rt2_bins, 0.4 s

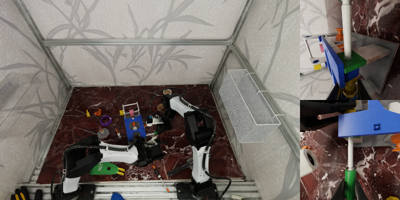R 299 -122 76, -33 43 -84, 94 24 -25, 16. L 258 0 75, 84 22 -50, -49 -11 -87, 25. Camera -121 -72 892, 63 0 -78, -1 -100 0

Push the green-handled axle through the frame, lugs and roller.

0 126 133 129 128 127 129 255 120 126 133 128 128 128 191
